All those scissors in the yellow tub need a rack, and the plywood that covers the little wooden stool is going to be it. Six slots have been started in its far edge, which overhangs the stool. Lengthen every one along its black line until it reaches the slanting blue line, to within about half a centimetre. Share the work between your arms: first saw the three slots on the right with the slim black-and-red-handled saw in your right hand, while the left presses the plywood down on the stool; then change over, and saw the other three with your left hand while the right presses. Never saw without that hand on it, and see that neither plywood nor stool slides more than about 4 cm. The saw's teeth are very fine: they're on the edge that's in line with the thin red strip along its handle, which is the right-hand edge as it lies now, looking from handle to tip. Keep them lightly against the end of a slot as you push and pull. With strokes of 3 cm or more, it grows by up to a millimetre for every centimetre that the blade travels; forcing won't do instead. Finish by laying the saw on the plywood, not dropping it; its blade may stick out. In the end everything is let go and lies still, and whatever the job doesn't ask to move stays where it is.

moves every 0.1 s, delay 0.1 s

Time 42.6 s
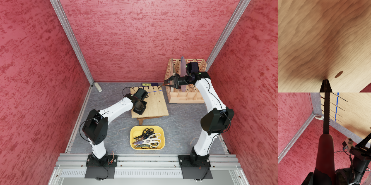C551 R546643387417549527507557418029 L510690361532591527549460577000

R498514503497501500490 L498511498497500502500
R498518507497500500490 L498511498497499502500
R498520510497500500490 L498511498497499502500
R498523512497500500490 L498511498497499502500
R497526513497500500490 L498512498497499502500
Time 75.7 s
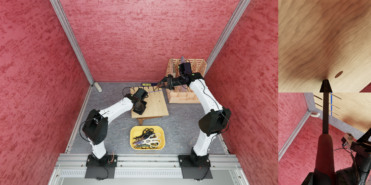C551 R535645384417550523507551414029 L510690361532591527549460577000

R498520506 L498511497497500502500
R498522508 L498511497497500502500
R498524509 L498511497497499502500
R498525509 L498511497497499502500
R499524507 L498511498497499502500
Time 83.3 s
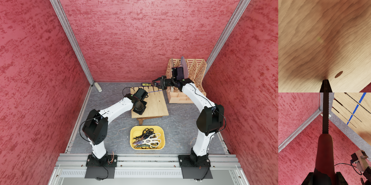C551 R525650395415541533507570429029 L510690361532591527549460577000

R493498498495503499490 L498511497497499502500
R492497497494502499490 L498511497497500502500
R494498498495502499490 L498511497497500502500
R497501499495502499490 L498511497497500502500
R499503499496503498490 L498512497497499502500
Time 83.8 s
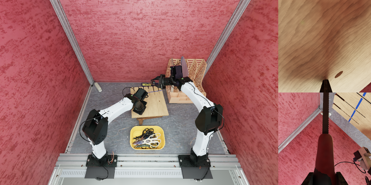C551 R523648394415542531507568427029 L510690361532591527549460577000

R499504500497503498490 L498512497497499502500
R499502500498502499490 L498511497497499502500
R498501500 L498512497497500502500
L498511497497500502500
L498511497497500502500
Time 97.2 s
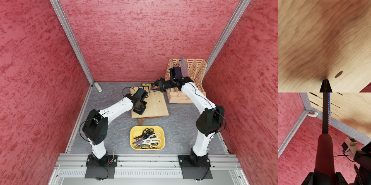C551 R523653386416550521508550414029 L510690361532591527549460577000

R498506510 L498511497497500502500
R498502511 L498511497497500502500
R499497509 L498511497497499502500
R499490509 L498511497497499502500
R499486511 L498511497497500502500
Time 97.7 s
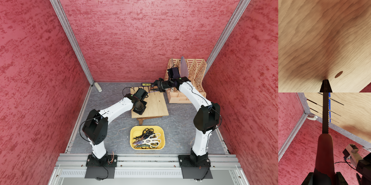C551 R522657389416551521508549413029 L510690361532591527549460577000

R499487509 L498511497497500502500
R500492503 L498511497497500502500
R500497498 L498512497497499502500
R500498498 L498511497497499502500
R500497499 L498511497497499502500
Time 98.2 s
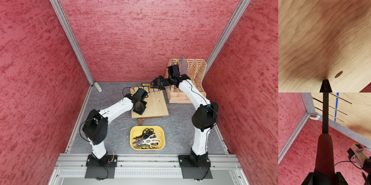C551 R522654392416551521508549413029 L510690361532591527549460577000

R500496499 L498511497497500502500
R500496499 L498511498497500502500
R500496499 L498511497497500502500
R500497500 L498512497497499502500
R500498500 L498512497497499502500
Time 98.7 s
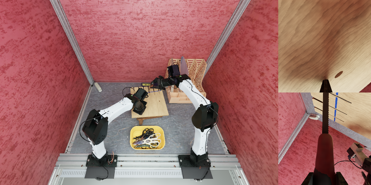C551 R522654392416551521508549413029 L510690361532591527549460577000

R500498500 L498511497497499502500
L498511497497500502500
L498511497497500502500
R500486500504502502490 L498511497497500502500
R500473500508503503490 L498511497497499502500
R500474503512503503490 L498511497497499502500
R500478505516503503490 L498511497497499502500
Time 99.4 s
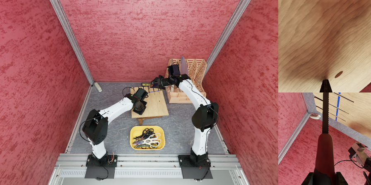C551 R522653393416550523507551414029 L510690361532591527549460577000

R500487508518503503490 L498511497497500502500
R499496513518502503490 L498511497497500502500
R494497517513502502490 L498511497497500502500
R491493518509502501490 L498511497497499502500
R489492518505501501490 L498512497497499502500
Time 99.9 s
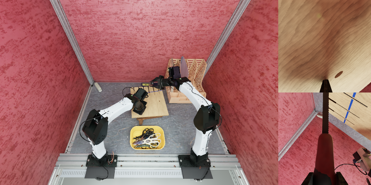C551 R522652395415544529504561421029 L510690361532591527549460577000

R489497518502502500490 L498512497497499502500
R491503512 L498511497497500502500
R492506507497502499490 L498511497497500502500
R491505506496502499490 L498511497497500502500
R489504507495502499490 L498512497497499502500
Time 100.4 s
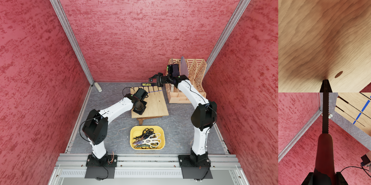C551 R520650401415542531503564423029 L510690361532591527549460577000

R489506507495501498490 L498512497497499502500
R490507506494501498490 L498511497497499502500
R492508503495502498490 L498511497497500502500
R494509500496502498490 L498512497497500502500
R495508499497502498490 L498511497497500502500
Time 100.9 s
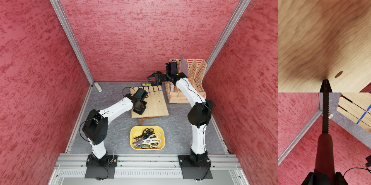C551 R518650403415543530503561421029 L510690361532591527549460577000

R495507499498502499490 L498511497497499502500
R496506500 L498511497497499502500
R496506500 L498511497497500502500
R496506500 L498511497497500502500
R498504500 L498512497497500502500
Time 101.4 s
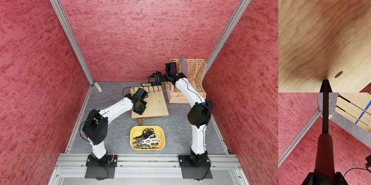C551 R517651403415544530503560420029 L510690361532591527549460577000

L498512497497499502500
L498511497497499502500
R501498501 L498511497497499502500
R501498500 L498511497497500502500
R501498500 L498512497497500502500
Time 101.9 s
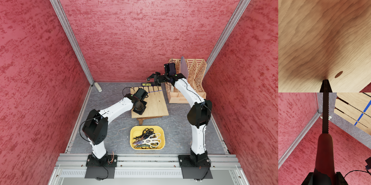C551 R516652403416545530503559419029 L510690361532591527549460577000

R501498499 L498511497497500502500
R501497499 L498511497497499502500
R501497499 L498512497497499502500
R501497499 L498511497497499502500
R501497499 L498511497497500502500
R501497499 L498497498497500502500
R500497499 L498482498497500502500
R500497499 L491464505498498495514
R500497499 L484446513499497488514
R500498500 L478433522502496480528
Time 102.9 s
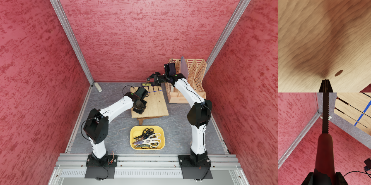C551 R516652403416545530503559419029 L508687362532592523547464581012

R501498500 L477421526505497474518
R500498500 L484416525507499471524
R500498499 L491415524507501469515
R500498499 L502417524507502469520
R500498499 L510419523506502469513
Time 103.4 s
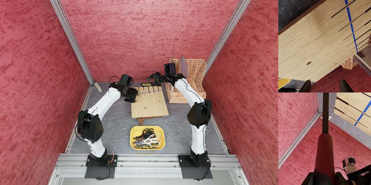C551 R516652403416545530503559419029 L497668375552580529527452584046

R500498499 L523423525505501469515
R500498499 L531429528503500469508
R500498500 L536439527503499472510
R500498499 L537445526504499476506
R500498499 L534451522505499479500
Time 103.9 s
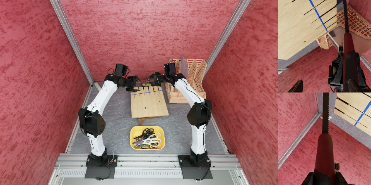C551 R516652403416545530503559419029 L504648387573560533507445583066

R500498499 L532461517506500485500
R500498500 L530471511506501489500
R500498500 L527476508506502492500
L523478507507501493500
L519477506507501494500
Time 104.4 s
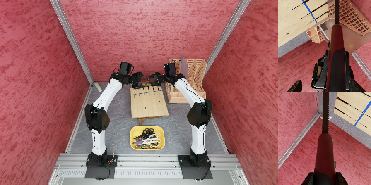C551 R516652403416545530503559419029 L514647394578552533500447585068

L514475505508500495500
L513475505508500495500
L512475506508500496500
R500498500 L513476506508500496500
R500498500 L513477506508500496500
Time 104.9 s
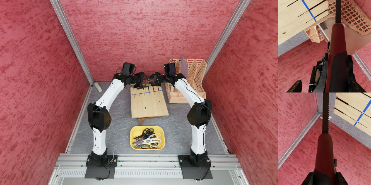C551 R516652403416545530503559419029 L517648395579552533499447585068

R500498500 L512477504508500496500
R500498500 L509475504508500496500
R500498500 L508474503508501496500
R499498500 L508475503508501496500
L507475502508501496500
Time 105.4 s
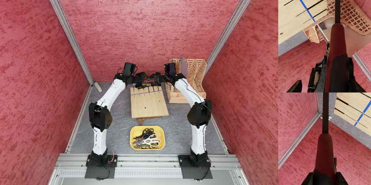C551 R517652403416545530502559419029 L518648396579551534499446584068

R499499499 L507476502507501496500
L507478501507501496500
L505483501505501497500
L501492500
R499502500 L498495500
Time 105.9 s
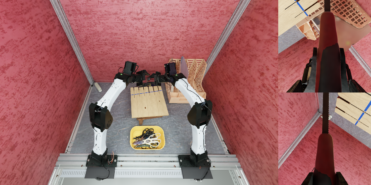C551 R517651403416544530502560420029 L521643397581547536498441581068

R499502500 L498497500
R499502500 L498498499
R499502500 L498498499
R500502500 L499499499
R499502500 L499499499
R500502500 L500499498
R500502500 L500499498
R500502501 L500499498
R500502501
R500502501
R500502501
R500502501 L499499499500500500460
R500502501 L499499499500500500460
L500499499500500500460
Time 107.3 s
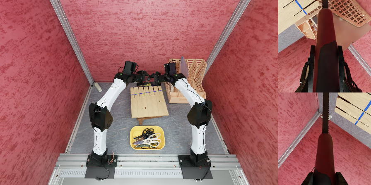C551 R516651403416544530503560420029 L521643397581546536498441581041

R500502501 L500500498500500500469
R500502501 L499500499500500500469
L499500499500499500470
hold
hold
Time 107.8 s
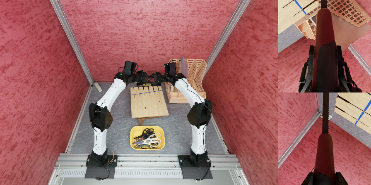C551 R516651403416544530503559420029 L521643397581546536498441581031

R501502501
R501502501
R501502501
R502501501
R502501501
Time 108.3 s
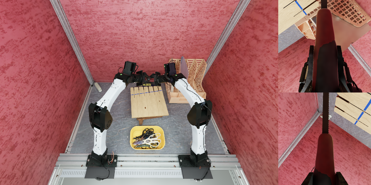C551 R516652403415544530503559420029 L521643396581546536497441581031

R501500501
R501500501
R502500501
R502500501
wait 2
R500500501500500499529
R500500501500500499529
R500500500500500499524
L501498500
L501498500
L501498500
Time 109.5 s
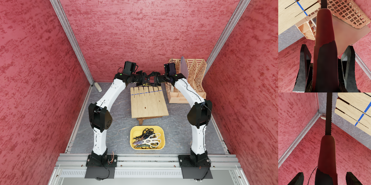C551 R516652403416545531503560420057 L520643396580547537496442582031

R511495495
R523492491 L501498500
R530497479498498496493 L498497502501503501490
R535501469499497493493 L495496503500503502490
R525505470498496493500 L496496503500504502490
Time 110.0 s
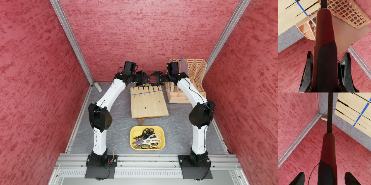C551 R524649400418547532504561421050 L520641396580547537497441581031

R515519467498495490488 L496502506498504502490
R510533467498494487488 L495516508495504503490
R510542466496495485494 L496523508493504504490
R511541466498495483488 L495522507492504504490
R509538464500494482488 L496517506493504504490
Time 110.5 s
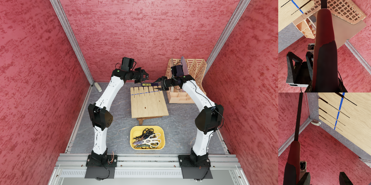C551 R529655391423557528515560421036 L517637397580547536500440580031

R508534464500494483494 L496514505494504503490
R509534463500494481490 L498516503494504502490
R511536463500494479490 L499519502494503502490
R510532469499496482495 L501520503494503501490
R510531469499495481492 L502519504495502501490
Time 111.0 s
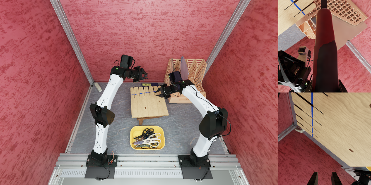C551 R532665378434571525533557425018 L516636397580550534503441581031

R511530469500495479492 L503518505495502500490
R511529467499494475492 L503517506496502500490
R511526467499494474500 L502515505496502501490
R512530472499495476493 L501509503
R513535477499496478500
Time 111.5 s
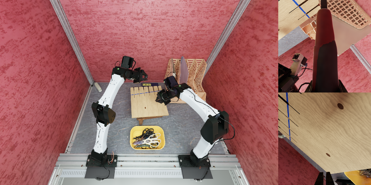C551 R532673368453585522554548431000 L516642399580552530505445583031

R513531483498498484500 L500497497
R511531488497500489500 L500496498
R509529492497501493500 L500496499
R507530493498501495500 L500496499
R504523494498500497500 L500497499
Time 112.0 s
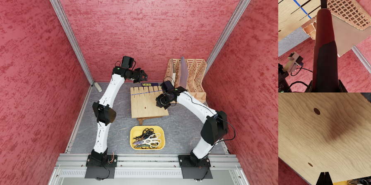C551 R535683365463591521560540431000 L516641399580552529506445583031

R502519495 L500497499
R501516496 L500498499
R502518495 L500498499
R502518494498500498500 L500498499
R502518494498500498500 L500498500
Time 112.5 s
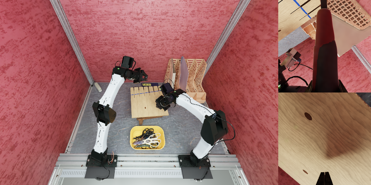C551 R535686365463590522560541432000 L516641399580552529506445583031

R503519494498500498500 L500498500
R503519493497500498500 L500498500
R503516493497500498500 L500498500
R502513493497500498500 L500498500
R503513493497500498500 L500498500
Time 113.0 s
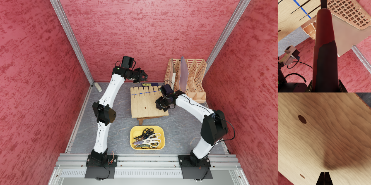C551 R535688365463590522560542432000 L516641399580552529506445583031

R503513492497500497500 L500498500
R503513492496500497500 L500498500
R503512492496500497500 L500498500
R503511493497500497500 L500498500
R502509494497500498500
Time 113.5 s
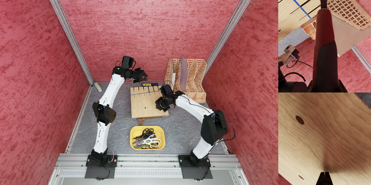C551 R535689365463590522561541432000 L516641399580552529506445583031

R502507495
R502507495
R502507495
R502507495497501498500
R502507495497501498500
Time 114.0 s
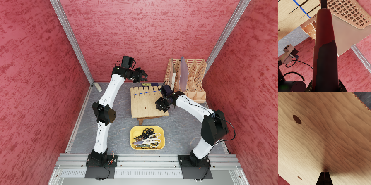C551 R535690365464590522561541432000 L516641399580552529506445583031

R502507496497501498500
R502506496
R501506497
R501506497
R501506497
R501506497
R501506497
R501506497
R501506497
R501506497
R501506497
R501508497 L499499496499499500490
R501511497 L499498493498499499490
R501511497 L499497490497499499490
R502511496497500499500 L499494490497499499490
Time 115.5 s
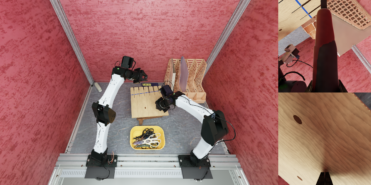C551 R535690365464590523561542432000 L516641397580553529505446584031

R502511496497500499500 L500491489
R502511496496501499500 L501491486496499499490
R501511496496500499500 L502487479495499499490
R502511496496501499500 L503485473495500500490
R501511496496500499500 L504482468495500500490
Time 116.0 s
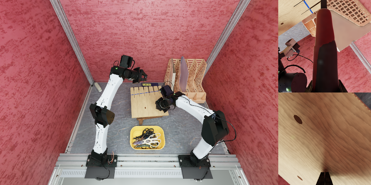C551 R535690365464590524561542433000 L515636393581552529504447585031

R502511496496500498500 L504480465495500500490
R502511496496501498500 L503482467495499500490
R502511496496501498500 L502486470495499501490
R501511496496501499500 L501504483495499501490
R502511496496501498500 L502520494495499501490
